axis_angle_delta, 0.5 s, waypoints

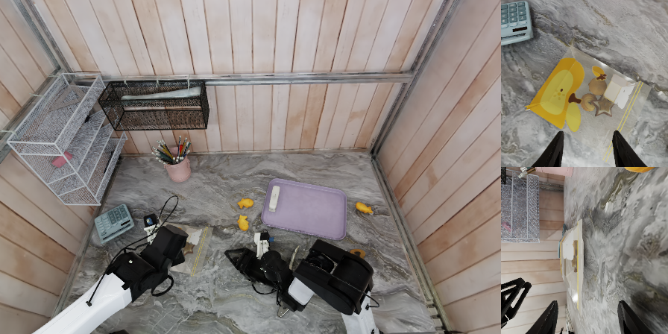R 267 42 45, 51 81 -29, -5 -31 -95, 57. L 263 226 139, 62 16 -77, 32 -94 6, 48. Camera -61 -26 894, 64 0 -77, -2 -100 -2

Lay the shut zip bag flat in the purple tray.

right position: 0.0 0.0 0.0; rotation: 0.81 -0.58 -0.06 0.1; gripper: 5.8
left position: -0.8 3.3 3.3; rotation: 0.81 -0.41 0.41 3.4; gripper: 4.8
